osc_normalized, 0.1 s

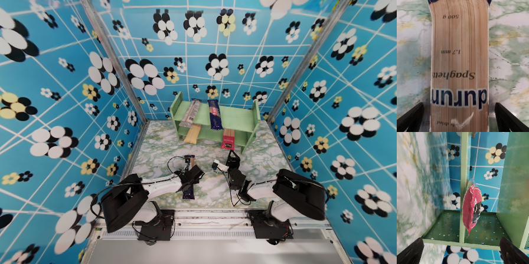R 304 -126 131, 99 -6 -12, 12 -1 99, 92. L 222 136 19, 50 2 -87, 3 -100 0, 86. Camera -45 66 794, 64 1 -77, 0 -100 -1

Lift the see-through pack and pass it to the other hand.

[0.000, 0.001, -0.004, 0.000, 0.004, 0.010, -1.00, 0.000, 0.000, 0.000, 0.000, 0.000, 0.000, -0.83]
